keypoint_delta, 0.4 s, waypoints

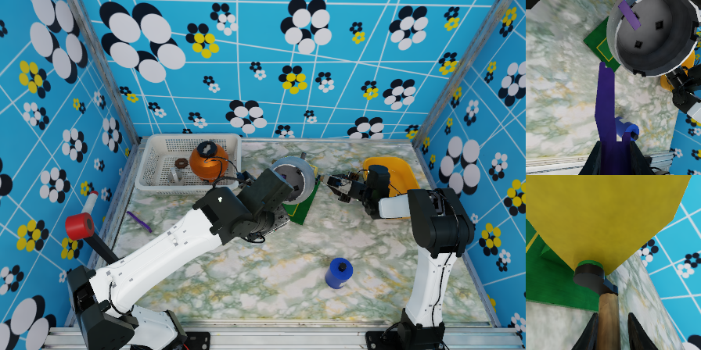R 248 814 632, -69 34 64, 33 -65 69, 29. L 40 620 362, 34 81 47, 82 -51 27, 27. Camera 876, 2 78 62, 100 -2 0

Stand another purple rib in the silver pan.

R498510497502502501499509496 L474444531525499460576477470
